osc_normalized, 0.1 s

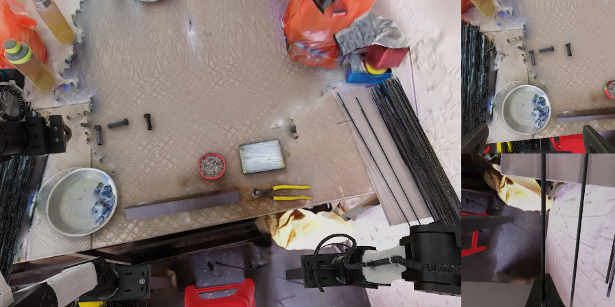R 7 -517 26, 31 2 -95, 25 -97 6, 4. L 277 347 310, 49 1 -87, 0 -100 0, 94. Camera -13 -10 851, 39 -2 -92, -6 -100 0

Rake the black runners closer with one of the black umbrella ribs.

[0.004, 0.010, -0.018, 0.006, -0.004, 0.000, 1.00, 0.000, 0.000, 0.000, 0.000, 0.000, 0.000, -1.00]
